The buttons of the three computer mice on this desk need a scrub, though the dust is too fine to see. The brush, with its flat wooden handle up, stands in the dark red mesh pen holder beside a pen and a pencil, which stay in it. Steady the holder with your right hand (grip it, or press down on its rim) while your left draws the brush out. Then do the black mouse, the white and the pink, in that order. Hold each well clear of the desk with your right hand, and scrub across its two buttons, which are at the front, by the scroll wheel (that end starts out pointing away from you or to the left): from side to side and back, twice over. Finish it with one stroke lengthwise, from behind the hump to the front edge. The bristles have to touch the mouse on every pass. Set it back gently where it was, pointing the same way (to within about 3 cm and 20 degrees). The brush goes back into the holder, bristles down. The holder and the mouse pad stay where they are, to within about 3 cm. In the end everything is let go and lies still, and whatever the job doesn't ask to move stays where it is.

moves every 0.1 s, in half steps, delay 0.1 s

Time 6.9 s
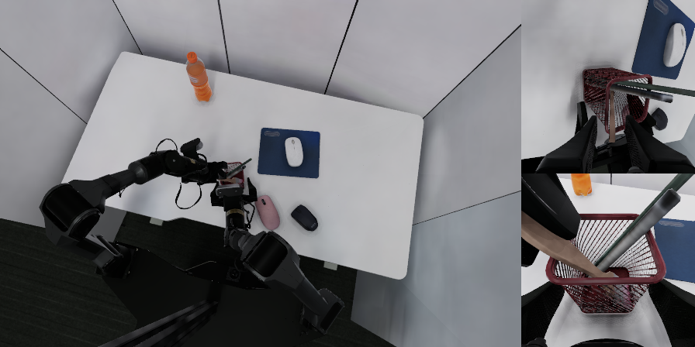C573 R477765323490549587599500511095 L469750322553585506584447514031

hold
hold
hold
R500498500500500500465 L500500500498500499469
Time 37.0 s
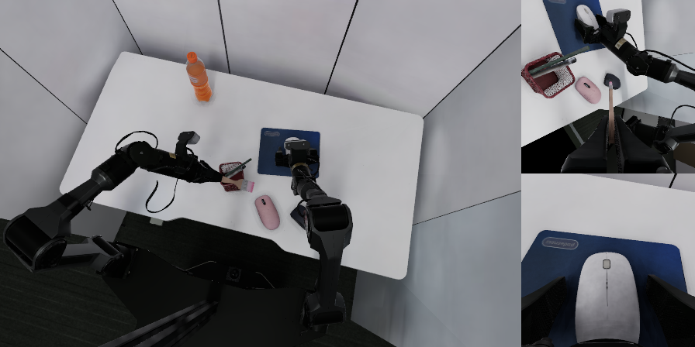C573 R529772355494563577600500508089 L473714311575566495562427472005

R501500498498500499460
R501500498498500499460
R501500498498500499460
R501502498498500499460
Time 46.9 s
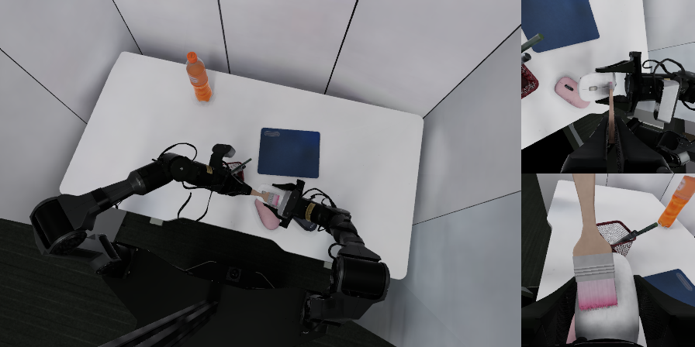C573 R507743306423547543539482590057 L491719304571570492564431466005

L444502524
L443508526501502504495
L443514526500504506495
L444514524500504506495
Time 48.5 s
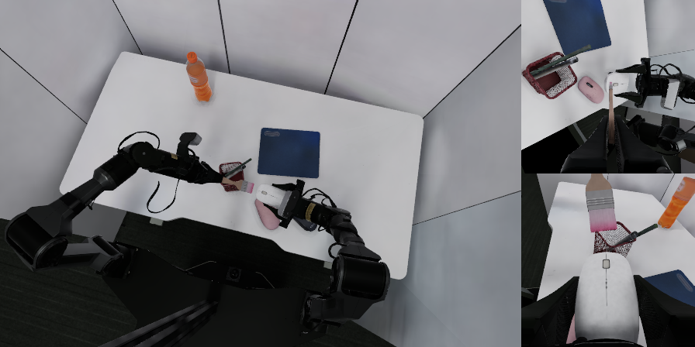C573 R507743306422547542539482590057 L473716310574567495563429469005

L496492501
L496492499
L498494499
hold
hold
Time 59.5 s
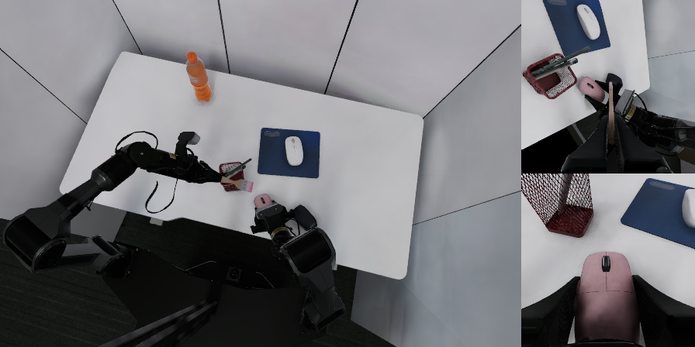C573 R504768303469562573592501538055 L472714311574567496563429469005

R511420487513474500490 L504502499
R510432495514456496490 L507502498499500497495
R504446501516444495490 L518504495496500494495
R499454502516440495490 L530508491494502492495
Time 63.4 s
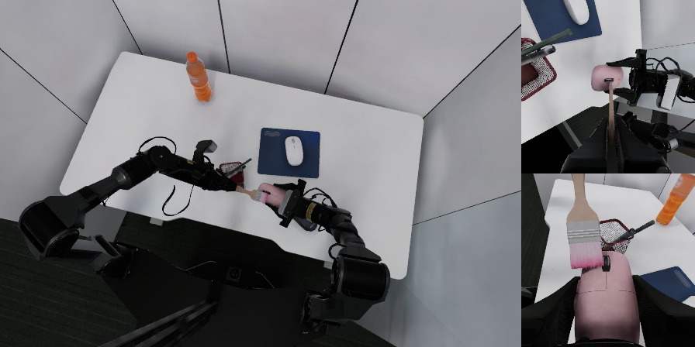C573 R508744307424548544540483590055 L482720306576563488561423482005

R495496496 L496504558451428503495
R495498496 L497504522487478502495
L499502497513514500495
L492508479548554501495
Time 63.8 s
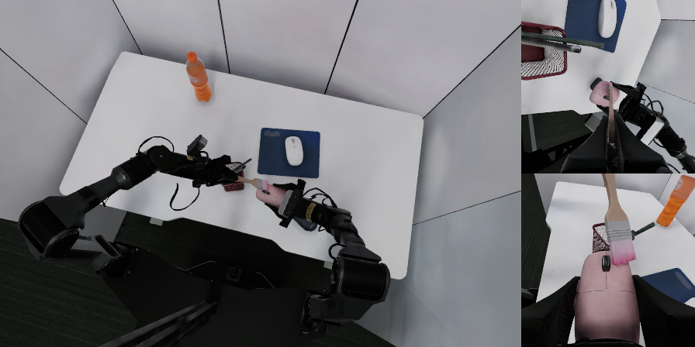C573 R508743306423547543540483590055 L483720312578563499562424520005

L486514466570582504495
L481518456581598503495
L478522446583604504495
R503500503 L477524448568590503495
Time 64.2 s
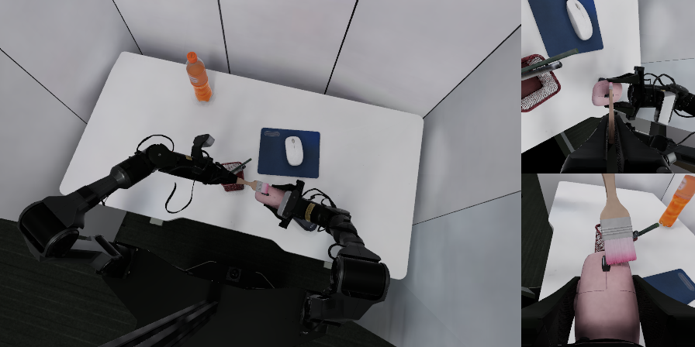C573 R507743306423547542539483591055 L482719310578563493557425467005

R503500503 L480524460551570504495
R503500503 L491514482514524502495
R503500503 L500506500484486503495
R503500503 L505502518452446505495
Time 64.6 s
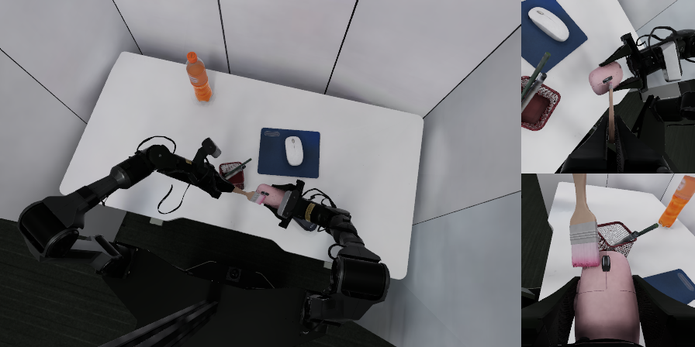C573 R507743306423547542539483590055 L480721305574565485541438434005

L508502534430420507495
L505502548418404507495
L504504560416396506495
R497498497 L500506557431412505495
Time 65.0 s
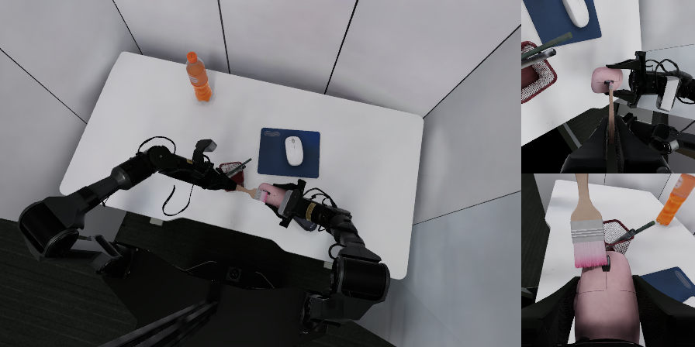C573 R508743306424548543540483590055 L482720307577563490561423481005

R497498497 L497506547448430504495
L496504518485478501495
L499502497513514500495
L492508479547556503495
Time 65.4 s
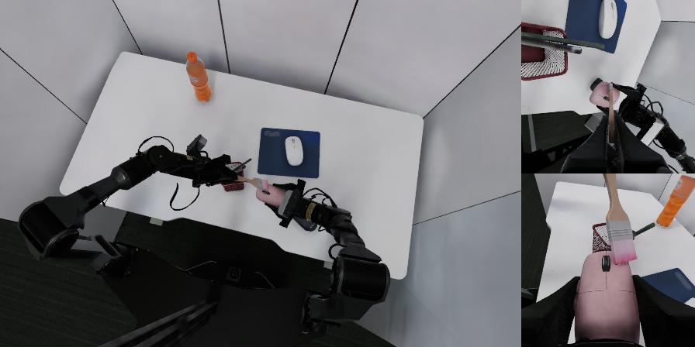C573 R508743306423547543540483590055 L483720313578563499562424520005

L486514464570582504495
L481518454581598503495
L478522446583606502495
L478524451568590503495
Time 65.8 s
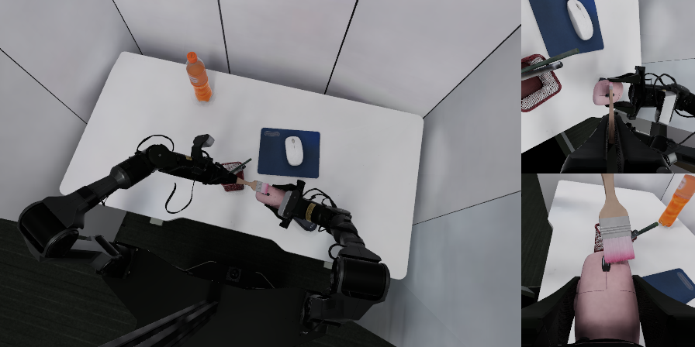C573 R507743306423548542539483591055 L482719310577563493558425467005

L479524462551570504495
L497508484508518501495
L511494499472478497495
L518482508447452495495
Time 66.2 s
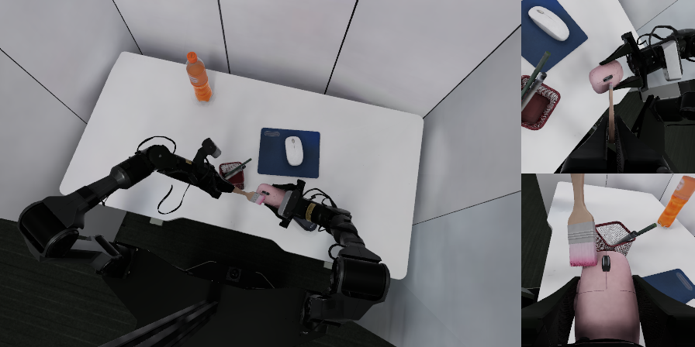C573 R507743306423547543539483590055 L481721305574565485542437435005

L525476514435442493495
R500504500 L524472516458448505495
R500504500 L521472513485458520495
R502504501 L552476496501476521495
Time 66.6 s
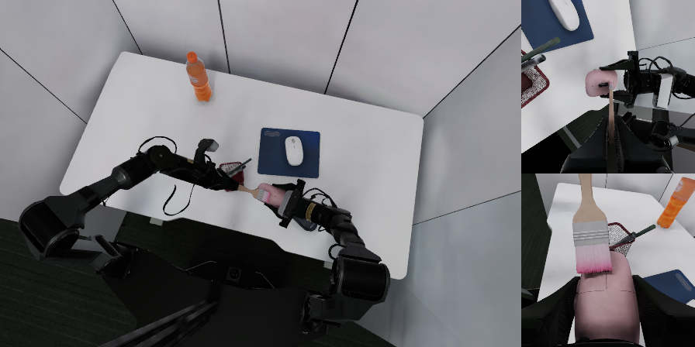C573 R507742306422546543539483590055 L484718306577562488557424468005

R502504501 L581478482507486517495
R502504501 L580494480508496509495
R502504501 L566512486504498506495
R502504501 L539522498507500504495
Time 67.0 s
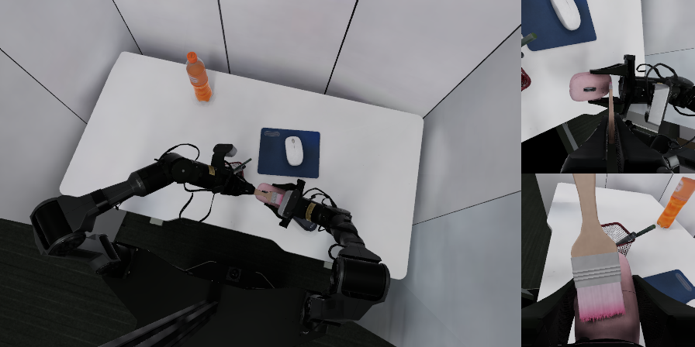C573 R507742306423547543539483590055 L496717302571570494566430471005

L523524506507500504495
L511520512
L504522514503500499495
L492516510502500501495
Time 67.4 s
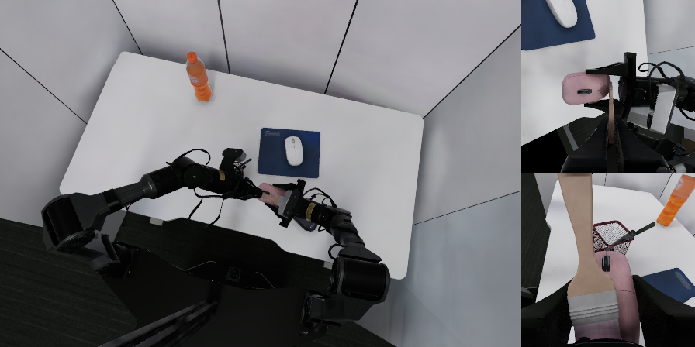C573 R508743306423547543540482590055 L500720301570571494566432469005

L485510506501502504495
L475500506500502506495
L465492510502504507495
L455488517502504507495
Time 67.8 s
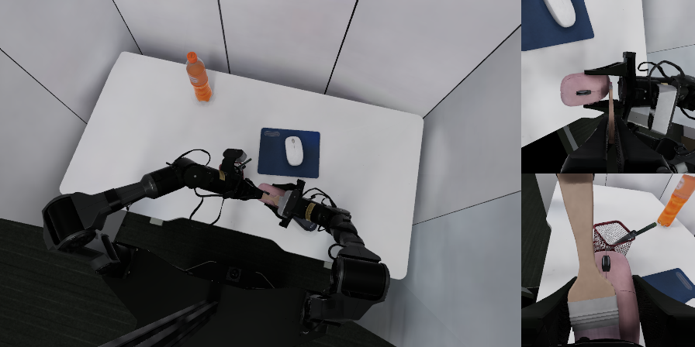C573 R507743306423548543539483590055 L499721301571570493565431468005

L448488519504504506495
L444490522503504505495
L441494525503504505495
L439500526502504507495
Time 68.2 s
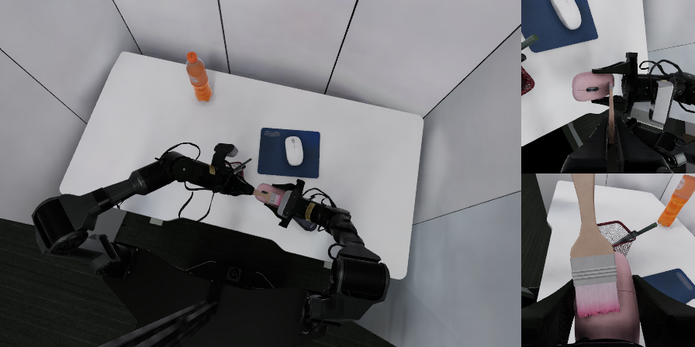C573 R507743306423547543539483590055 L493717303570571492565432467005

L439506526502504507495
L439514526500504506495
L438520528500504506495
L438520528500502506495
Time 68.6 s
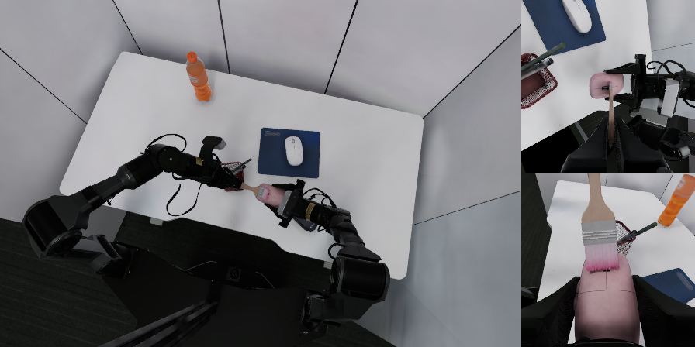C573 R507743306423547543539483590055 L484717308569572492566433465005

L439518526500502506495
L448506519499498504495
L459490510499496497495
L473470500499492491495
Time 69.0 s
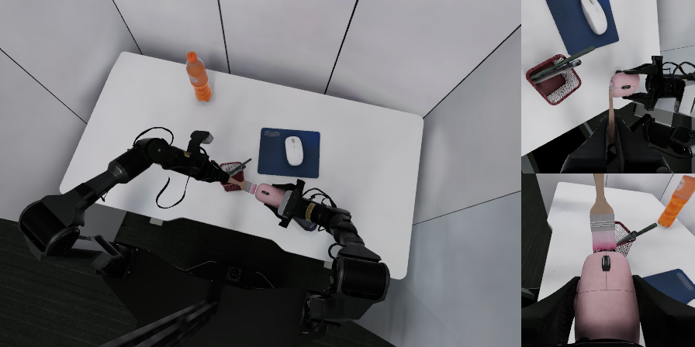C573 R507743306422547542539483590055 L476720313567574492568435466005

L479458493498490487495
L486462491499492489495
L490468491499494491495
L492480493
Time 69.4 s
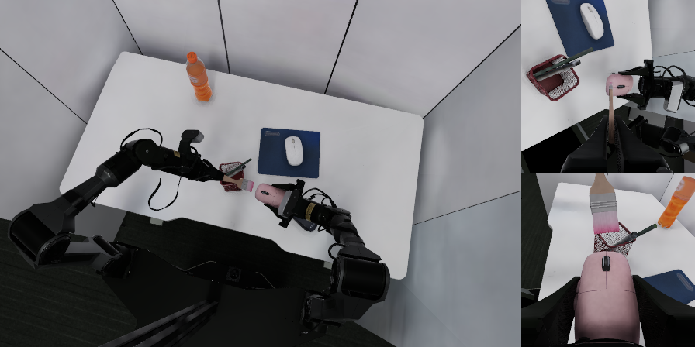C573 R507743306422547542539483590055 L473715312572570495565431469005

L493488496
L494492498
L494494498
L496494499
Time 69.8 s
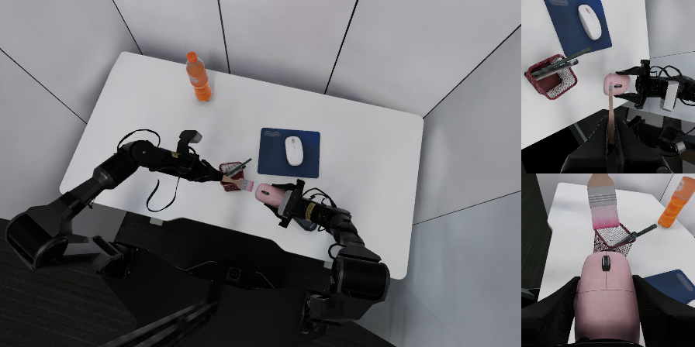C573 R507743306422547543539483590055 L473714311573569496564430469005

L496494499
L498496499
hold
hold
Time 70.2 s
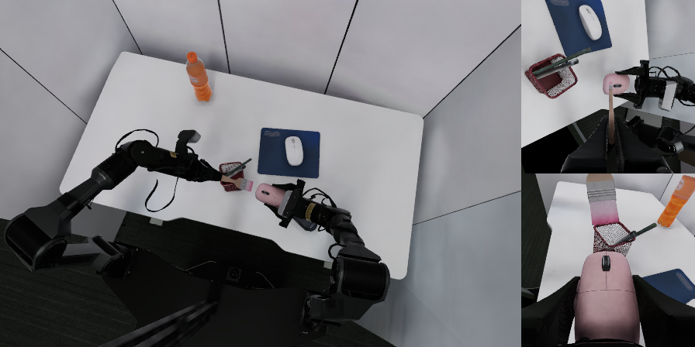C573 R507743306423547543539483590055 L472713311573568496564429470005

hold
R496502499500506500490 L499498502508508502495
R494506498499512502490 L497496503514514502495
R492518493492530504490 L491494508532534506495
R489530484488544505490 L487492515547550511495
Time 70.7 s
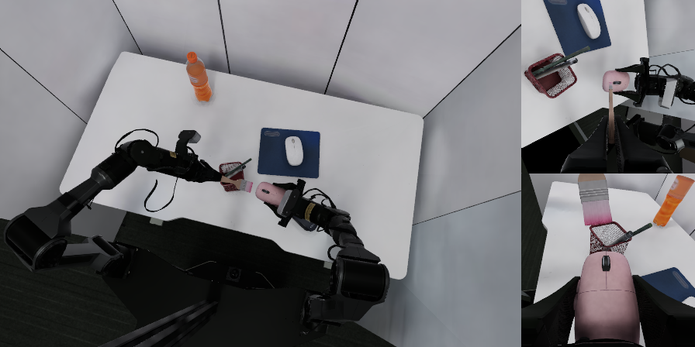C573 R507743307425547547544483588055 L472713311573569495563430466005

R492540480484556505490 L481494519558566515495
R498544480482560503490 L478502522564574517495
R502544480482560503490 L475510524565576519495
R507544479482560503490 L475514524567578520495
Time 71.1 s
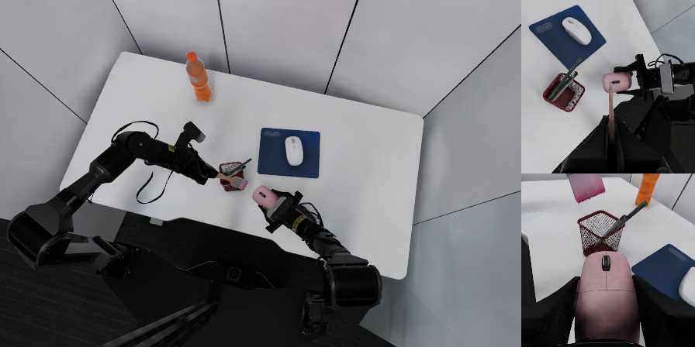C573 R505749304440550563568491573055 L469711313566575492548450428005

R509546480483560501490 L475518524567578520495
R509552480481558500490 L477522526568578518495
R509568486482548496490 L477526526568578518495
R509578492485538495490 L479530527568578518495
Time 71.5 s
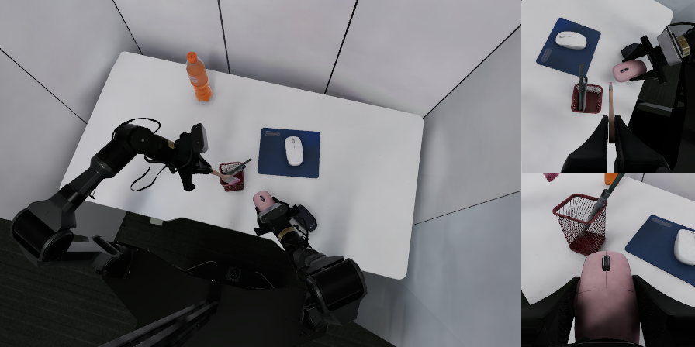C573 R504756301461556574588498547055 L465713316556583494513484402005

R506578502491522495490 L481532525564572517495
R500570513495510496490 L485532527562568516495
R497548516 L489528520546552513495
R494532511 L491520516534538511495
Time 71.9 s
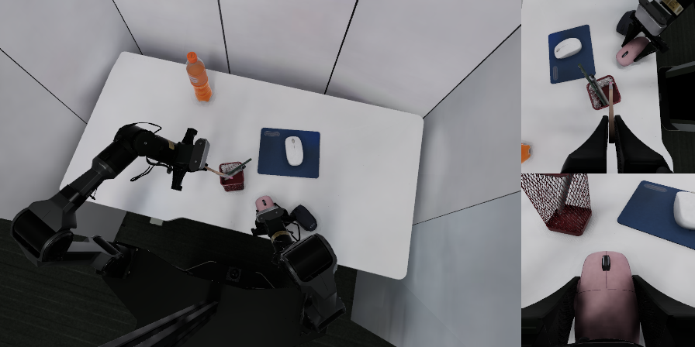C573 R505769301473562573593498536055 L461717319549587501473516405005

R496518507 L496512511521522507495
R496512505 L500508506511512504495
R497506503 L501506504508506502495
L501504504506504502495
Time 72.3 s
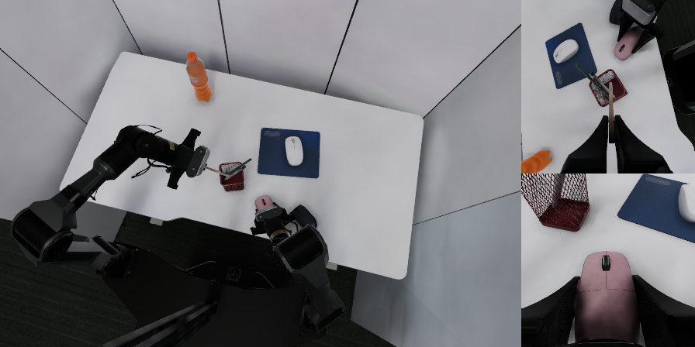C573 R505772302474562574593498535055 L460718320546589504461524411005

L501504503
L503504505
L501504503
hold
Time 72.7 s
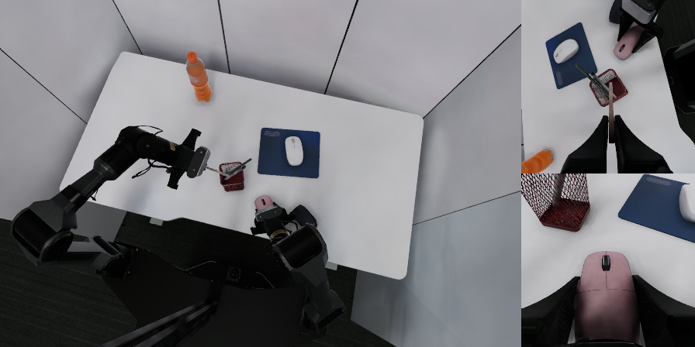C573 R504772302473562574593498536055 L460719321546589504461525411005

hold
hold
hold
hold
R500500500498500499535
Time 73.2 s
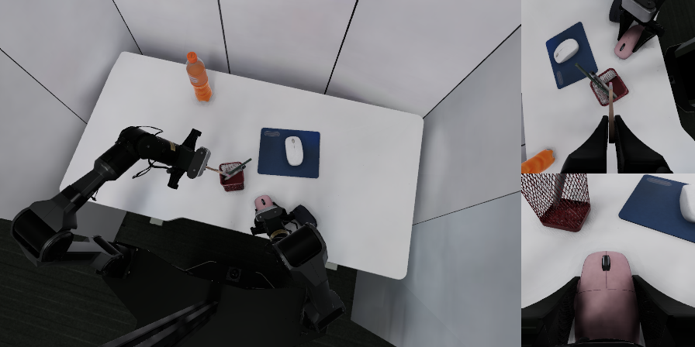C573 R504772302473562574593498536055 L460719321546589505460526412005

R500500500498500499535
R501500498498500499528
R501500498498500499509
hold
